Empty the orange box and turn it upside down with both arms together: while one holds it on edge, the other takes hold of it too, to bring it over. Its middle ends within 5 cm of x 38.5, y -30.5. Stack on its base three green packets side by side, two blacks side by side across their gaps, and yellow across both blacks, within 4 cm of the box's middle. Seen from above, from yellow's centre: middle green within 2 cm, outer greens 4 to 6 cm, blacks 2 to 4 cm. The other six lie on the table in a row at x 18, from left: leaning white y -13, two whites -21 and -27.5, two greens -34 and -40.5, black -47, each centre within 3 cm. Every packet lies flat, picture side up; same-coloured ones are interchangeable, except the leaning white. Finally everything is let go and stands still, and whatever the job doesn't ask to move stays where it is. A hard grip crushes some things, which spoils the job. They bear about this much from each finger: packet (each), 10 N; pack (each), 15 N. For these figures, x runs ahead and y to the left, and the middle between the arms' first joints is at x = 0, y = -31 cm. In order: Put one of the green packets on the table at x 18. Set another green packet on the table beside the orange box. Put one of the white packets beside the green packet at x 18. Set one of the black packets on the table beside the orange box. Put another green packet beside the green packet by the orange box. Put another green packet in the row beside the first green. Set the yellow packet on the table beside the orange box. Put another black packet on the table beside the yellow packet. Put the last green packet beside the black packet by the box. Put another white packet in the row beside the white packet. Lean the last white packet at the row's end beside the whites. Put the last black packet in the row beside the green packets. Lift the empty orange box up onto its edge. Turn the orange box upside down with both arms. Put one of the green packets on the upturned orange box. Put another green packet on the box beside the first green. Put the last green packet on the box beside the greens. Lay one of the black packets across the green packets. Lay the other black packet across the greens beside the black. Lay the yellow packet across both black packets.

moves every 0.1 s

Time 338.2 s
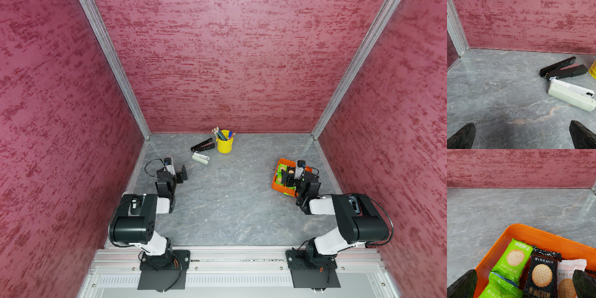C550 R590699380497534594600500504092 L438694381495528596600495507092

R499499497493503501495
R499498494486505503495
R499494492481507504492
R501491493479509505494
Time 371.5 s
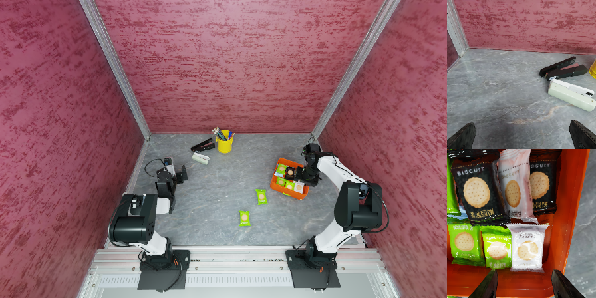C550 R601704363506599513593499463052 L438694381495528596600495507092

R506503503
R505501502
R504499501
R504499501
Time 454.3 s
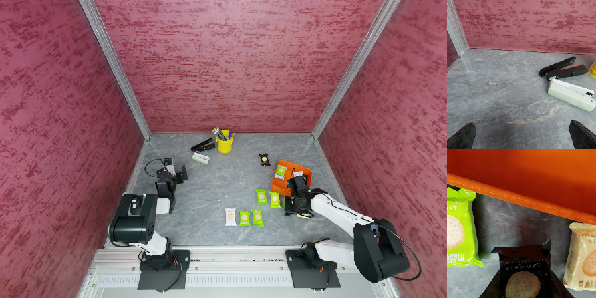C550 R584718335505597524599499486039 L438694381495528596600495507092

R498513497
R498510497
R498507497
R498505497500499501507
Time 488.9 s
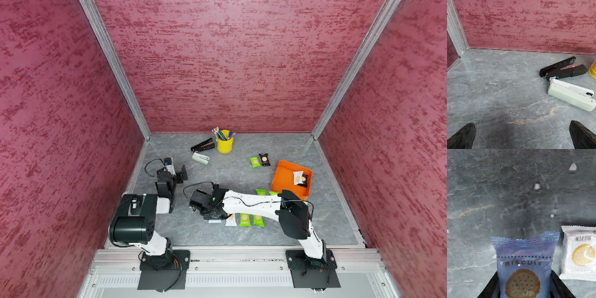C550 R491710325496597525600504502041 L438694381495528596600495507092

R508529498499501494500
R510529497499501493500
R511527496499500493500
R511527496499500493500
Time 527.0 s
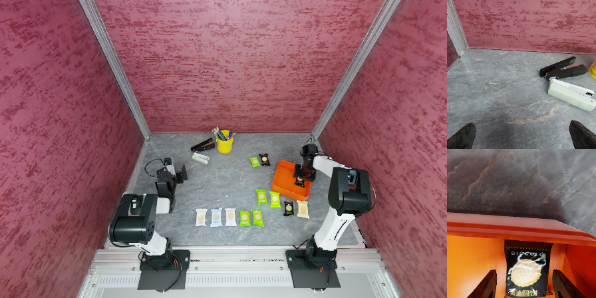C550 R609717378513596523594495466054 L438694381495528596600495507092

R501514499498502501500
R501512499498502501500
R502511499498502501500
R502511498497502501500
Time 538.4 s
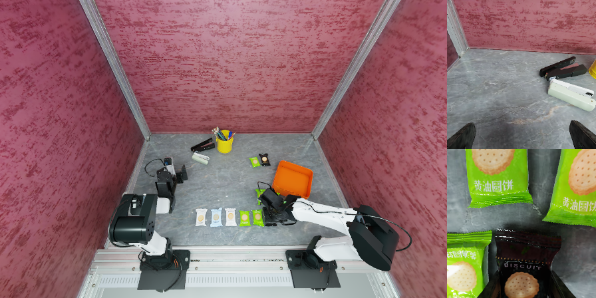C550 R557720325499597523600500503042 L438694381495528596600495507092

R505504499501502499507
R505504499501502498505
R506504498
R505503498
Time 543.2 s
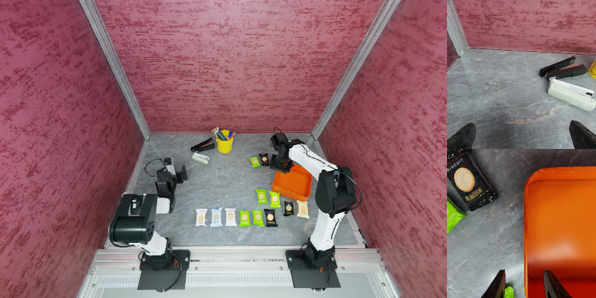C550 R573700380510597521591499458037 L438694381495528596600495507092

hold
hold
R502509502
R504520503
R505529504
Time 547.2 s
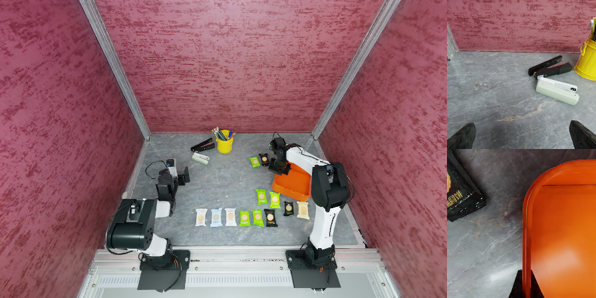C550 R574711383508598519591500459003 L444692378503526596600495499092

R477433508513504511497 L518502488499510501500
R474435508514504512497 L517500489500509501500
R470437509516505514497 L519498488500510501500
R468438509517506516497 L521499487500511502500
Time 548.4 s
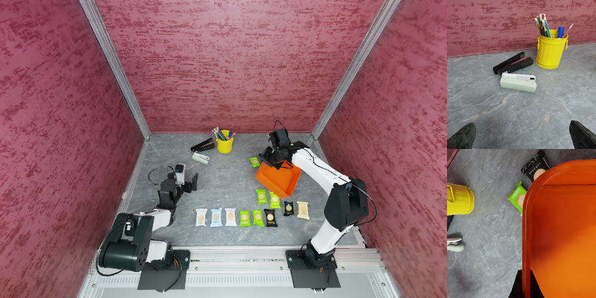C550 R553684383480588544578541453003 L458690370525525594597496475092

R461439510525508525497 L524503483499513502500
R462438512526508526497 L524504482499513502500
R463439511526508527497 L524503482499513501500
R465439511527508527497 L524502482499513501500
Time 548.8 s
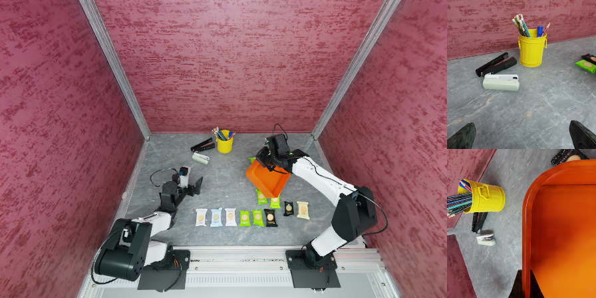C550 R542678381467575558565562456003 L466689365537524590593497462092

R465439510528508528497 L524502482499513502500
R466437511529509528497 L524503482499513502500
R468437510529510529497 L523504481499513502500
R469435510530510529497 L523505481498513502500
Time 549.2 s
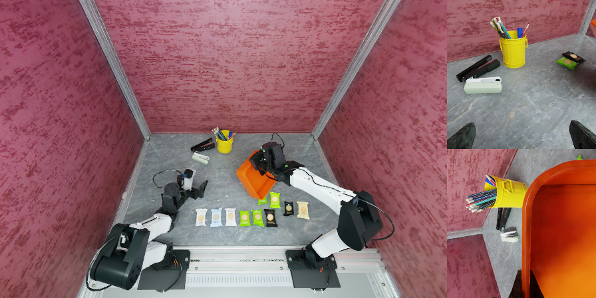C550 R532676380459560568550577462003 L473688361547523585588498452092

R470436509531510530497 L523504481499513502500
R471435508531510531497 L523503482499513502500
R472438507531510533497 L522504482499513502500
R473441506532511534497 L522505483499513502500
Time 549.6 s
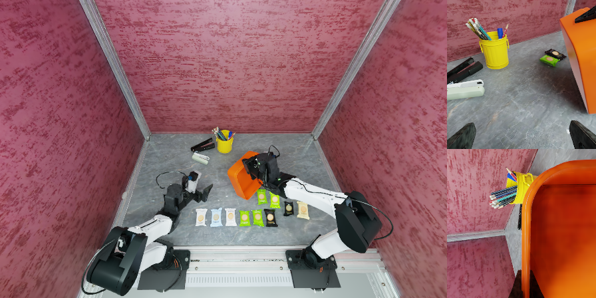C550 R524675378455541579534590472003 L479688357557524579581498442092

R475456506530510532497 L520506486499513502500
R479468506527509529497 L518507489499512501500
R486469506523508526497 L514508491499510501500
R492474504518506521497 L515508494500510501500
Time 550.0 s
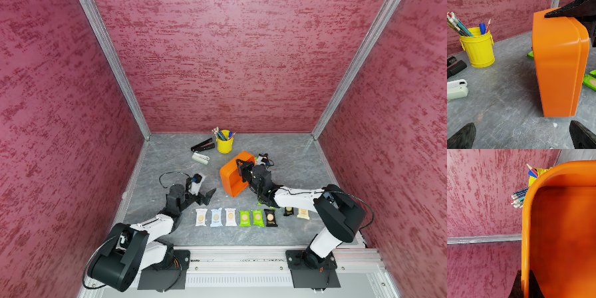C550 R517676379455518587515598487004 L484691354564526572575498434092

R496481502514504516497 L514505496502510501500
R498486501511503512497 L514504498503509500500
R498486501508502510497 L511499499504507500500
R498490500506501507497 L510496501505507499500
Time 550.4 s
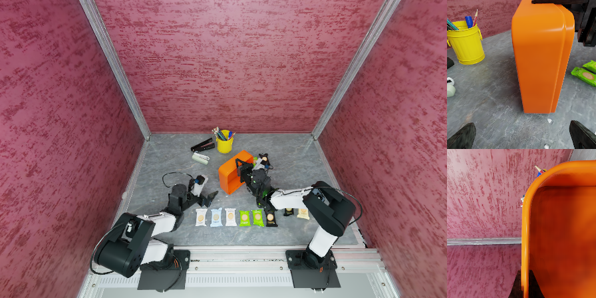C550 R517676379457508590507600495004 L487694353568528568571497430092

R498494499504501506497 L508495502505506499500
R498496499504500506497 L507497503504506499500
R497499499503500505497 L507497503504506500500
R497502499502500504497 L508495504504506499500
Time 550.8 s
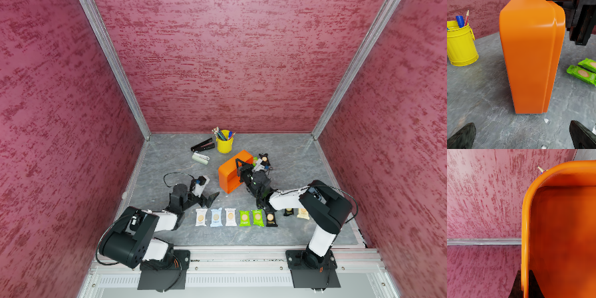C550 R517676380457504590504600497004 L488696353571528565568497427092

R497505499501500503497 L507496505504505499500
R497505498 L505495505504504499500
R497505498 L503494504504503500500
R497505498 L502492504504502500500
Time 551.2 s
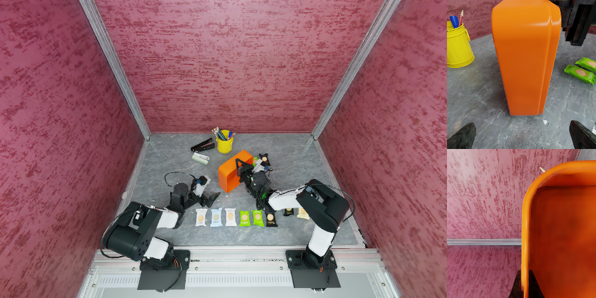C550 R517676380457502590502600499004 L490696353573527563566498425092

R497505498 L502493504504502500500
R497504498 L501494503503502499500
R497504498 L501494503503502499500
R497504498 L501495502
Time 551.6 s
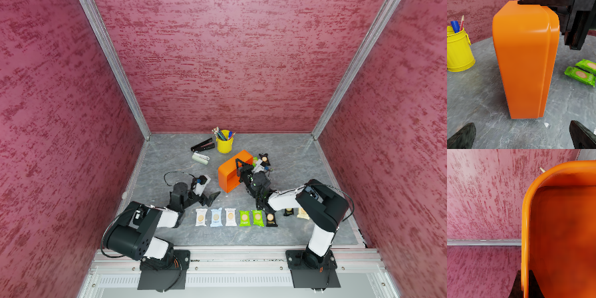C550 R517676380458501591502600500004 L490695354574526563565499424092

R498504499 L501497501
R498504499
R498504499
R498504499
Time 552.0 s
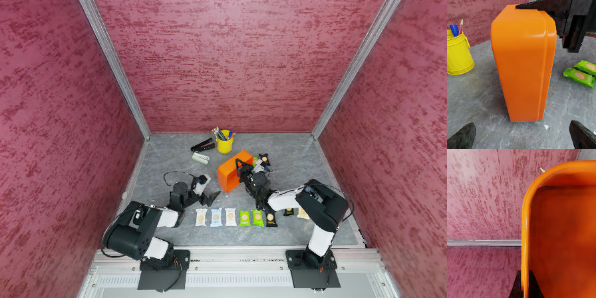C550 R517676380458501591502600500003 L490694354574525562564500423092

R498504499
R498504499
R498504499
R498504499
R498504499 L512502505500499500500
R498504499 L522502509
R498504499 L520502510
R499504499 L517500512500496500500
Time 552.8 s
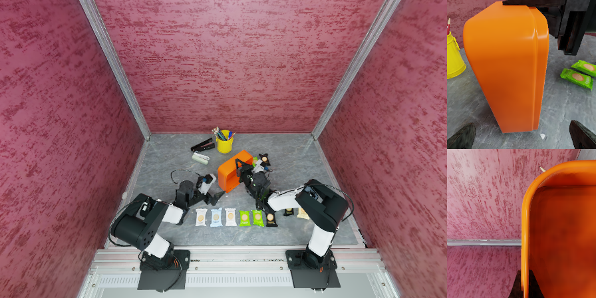C550 R517676379458501591501600500003 L496696355576525560562501421092

R499504499 L512501515500495499500
R499504500 L511503516499495499500
R499504500 L508503511499496499500
R499504500 L506501508499497499500
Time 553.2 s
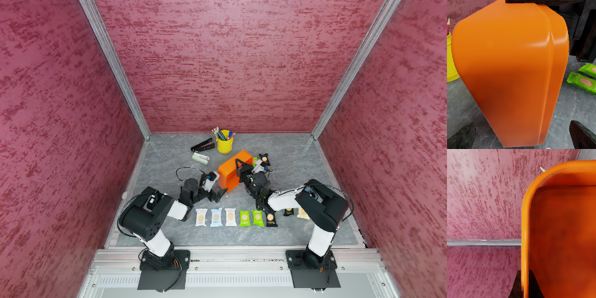C550 R517676379458501591501600500003 L499697360575526562563501423092

R499504500 L506500507500497499500
R499504500 L507502508
R499504500 L507503507498498499500
R499504500 L506503506498498499500
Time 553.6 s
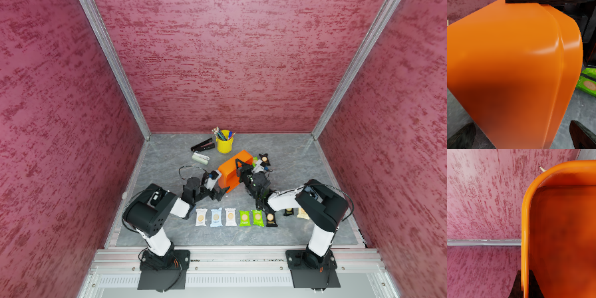C550 R517676379458501591501600500003 L501697362574525562564502423092

R499503499 L507502506499497499500
R499504500 L506503504498498499500
R499504500 L504503503498498499500
R499503500 L501501502498497499500
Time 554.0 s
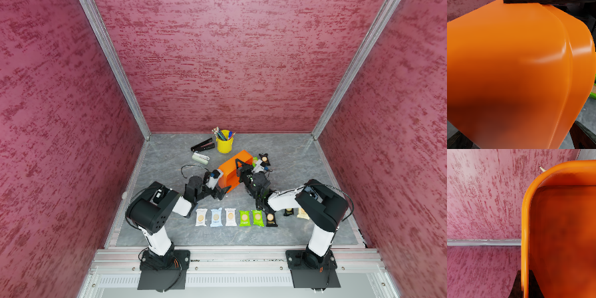C550 R517676379458501591501600500003 L503697363574525562564502423092

R499503500 L500501501498497499500
R499504500 L500502501498498499500
R499503500
R499503500
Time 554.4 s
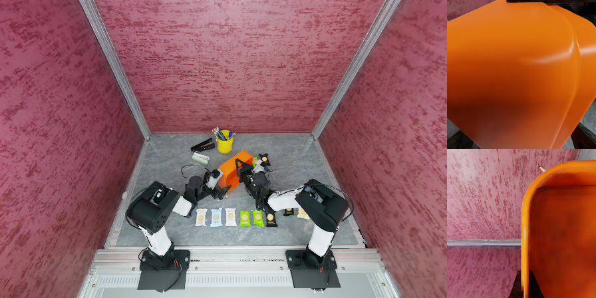C550 R517676379458501591501600500003 L503697364574525563564501424092

R499504499
R499504499
R499503500 L500500500500499500460
R499504500 L500500500501500500460
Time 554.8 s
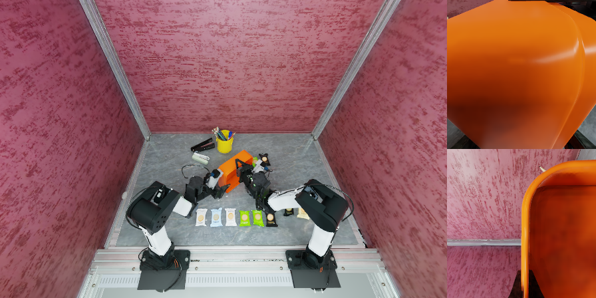C550 R517676379458501591501600500003 L503698364573525563565500424067

R499503500 L500500500501500500477
R499504500 L500500500501500500491
R499503500 L500500499500500500491
R499503499 L500500499500500500491
R499503500
R499503499
R499504499
R499504500
R499503499
R499503500
R499504499
R499503499
R499503499499499499527
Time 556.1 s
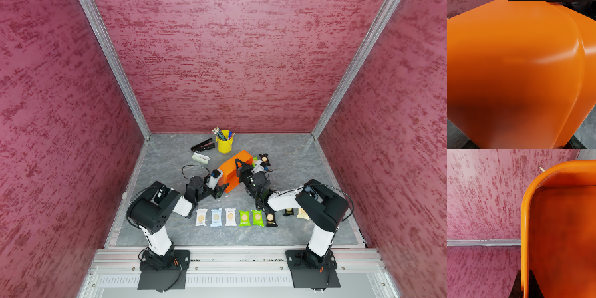C550 R517676379458501591501600499007 L503698364573525563566500424061

R499504499499499499527
R500501500500499499520
R501491501504500500500
R501491501504500499500
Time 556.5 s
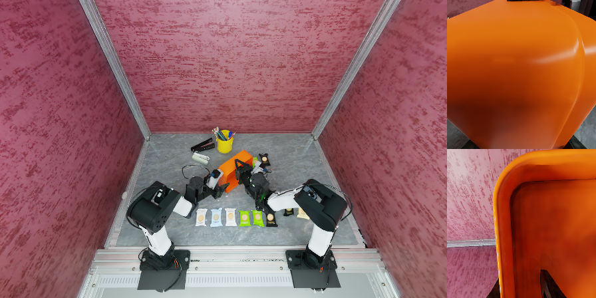C550 R516679379457505590501600495030 L503698364573525564566500425061

R502491501504501499500
R511491491504501499500
R521491480504501500500
R530491474502501499500
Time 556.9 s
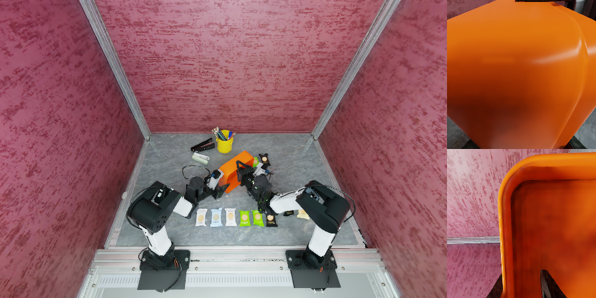C550 R518679377456504590502600496030 L504698363574525563565500424060

R535491474500501497500
R534490484497499492500 L498500502
R534489492495497486500 L498500502
R533487498494496483500 L498492502505500506490
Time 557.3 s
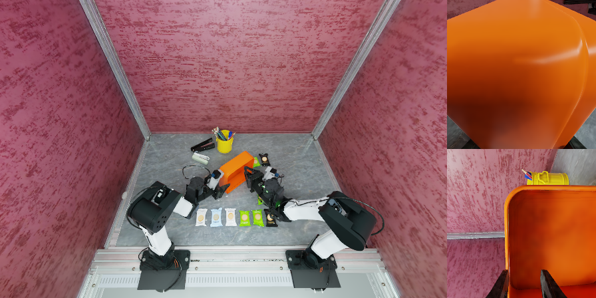C550 R527680368453513587510599491031 L504698363574525562565499424060

R532486497493494482500 L498483503510501512490
R528493494492492480506 L497481503515502517490
R525496494492491479506 L499482505519503520490
R522495494493491480506 L501483507522505520490
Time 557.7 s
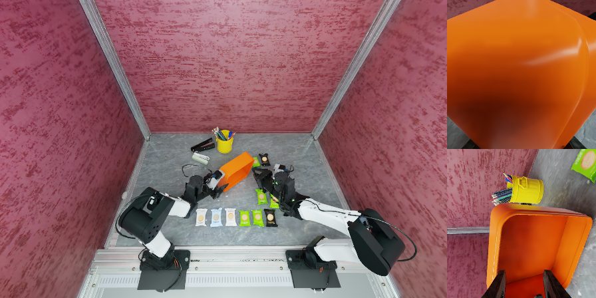C550 R538682366451535580533592480037 L502696363571530564563515424060

R521494494494491480500 L502484507523505521490
R520495494495491480500 L502485507524505521490
R520496495495491480500 L502486506524505522490
R520498495496491481500 L502487507524504522490
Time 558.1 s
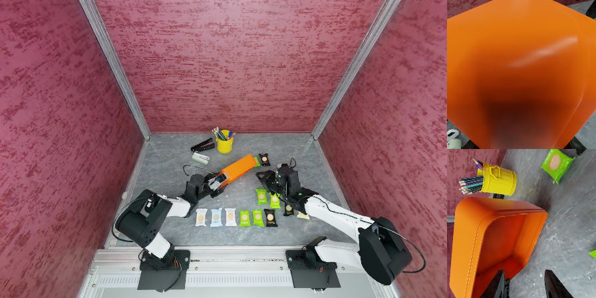C550 R544688362453556568554579472038 L502694363568531566554539426060

R520499495497491481500 L502488507524504522490
R520500495498491481506 L502490507524504522490
R519499497498490480506 L501491507524504522490
R519499499498491480505 L501493507524503522490
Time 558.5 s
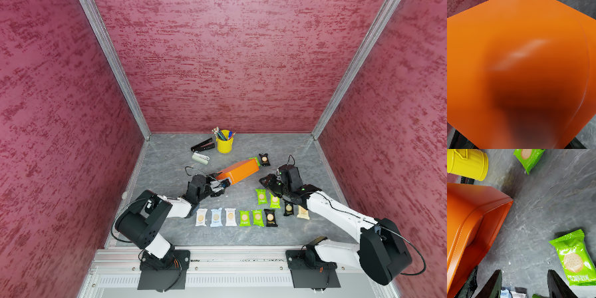C550 R549694357458572555572563471044 L502694364565532569540562433060

R520502501498491480500 L501494507524503522490
R519503501499492481511 L501496506523503522490
R519502503499493483510 L502498505523504521490
R519501504500493482506 L503501505523504521490
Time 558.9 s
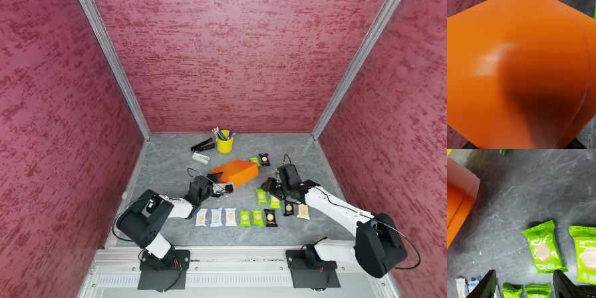C550 R554701352466584542585547474055 L502695364561532572523580445060

R522502506500493480500 L503502504524504521490
R522504506500492479500 L502504503523504521490
R523505505499492478500 L501505502523504521490
R522504506499492479500 L501506503522503520490
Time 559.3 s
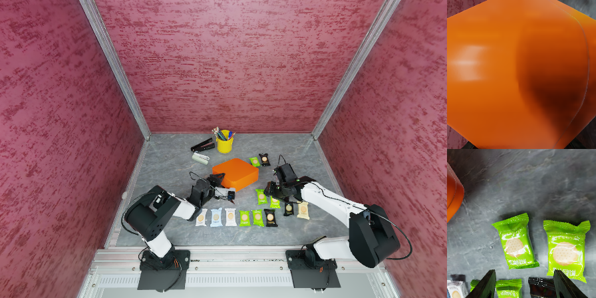C550 R559707348479593530594528480055 L503698365558530576504592461060

R520501508501493481500 L501506503520503518490
R518499510502494483500 L501505502517502515490
R514494513505497488500 L500502502512501511490
R511492515506498490500 L500502501509501508490
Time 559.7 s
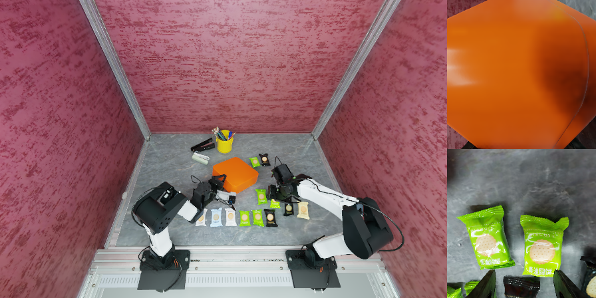C550 R564712346490597522598513485055 L503701365556527578490596474060

R509491516506498491500 L500504501508501507490
R508492516506498491500 L500506501507501506490
R508492515506498491500 L501507500507501505490
R508492515506498491500 L501508499506501505490
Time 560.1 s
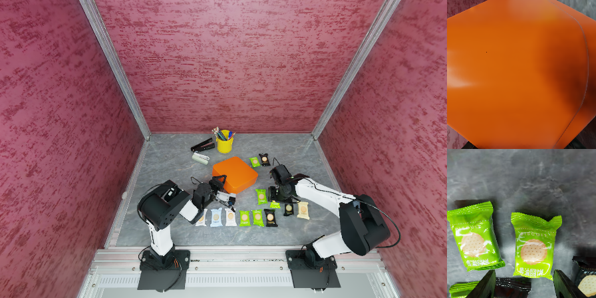C550 R566714344496598519599506488055 L503702366556525579485597479060

R508492515506498491500 L501509499506501505490
R507491517506499493500 L501507499504501505490
R505488518507499495500 L501506498502500504490
R503487519508500497500 L500505498501500503490
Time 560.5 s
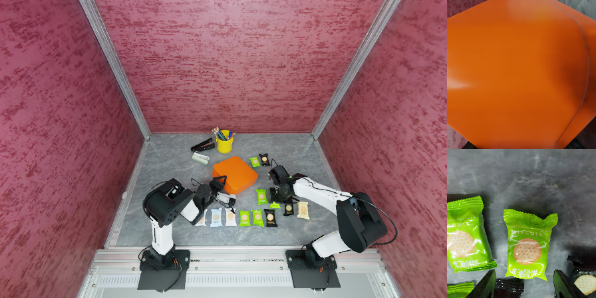C550 R567715343500599516600501491055 L503703366556524580483597483060

R503486520509501497500 L500505498
R503486520509501498500 L500505498
R502486520509501498500 L500505498
R502488517508501498500 L500504499
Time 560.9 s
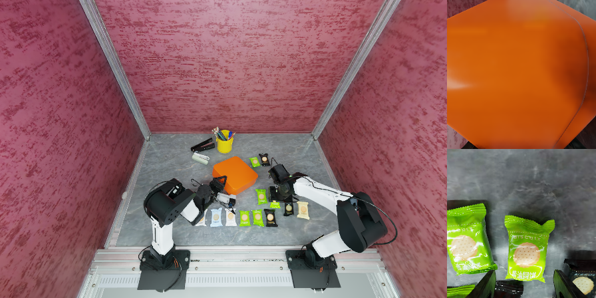C550 R567713346502598519600500491055 L503703366555523580482597484060

R501491512506501499500 L500504499
R501495507504501500500 L500504499
R500496504 L500503499
R498497503 L500503499
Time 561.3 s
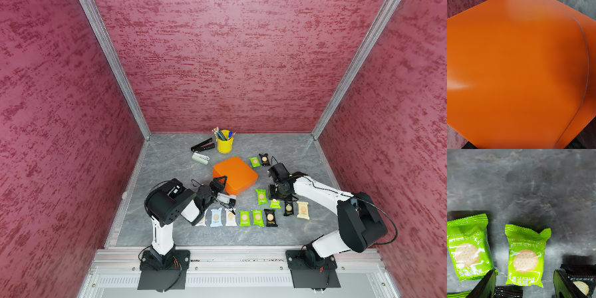C550 R567712348503597523600499491055 L504703366555523580481597485060

R498497502 L499503499
R499497501 L499503499
R499498501 L500503499
L500503499
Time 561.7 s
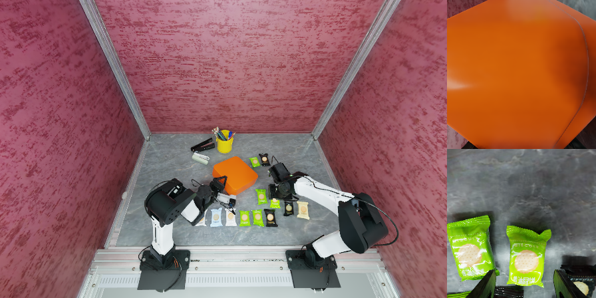C550 R567712348503597524600499491055 L504703366555523580481597485060

L499503499
L499503499
L499503499
L500503499
L500503499
L500503499
L499503500
L500503499
L500502499
L500503499
L500503500
L500502500499500501532
L500502500499500501532
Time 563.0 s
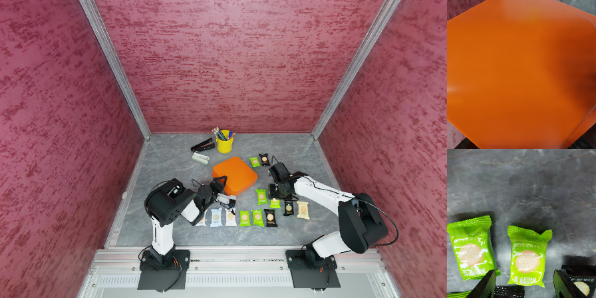C550 R567712348502597524600500491055 L503706365555527579479596482080

L500499500500500500522
L503487504504500497500
L504483505506500495500
L504483505506500495500
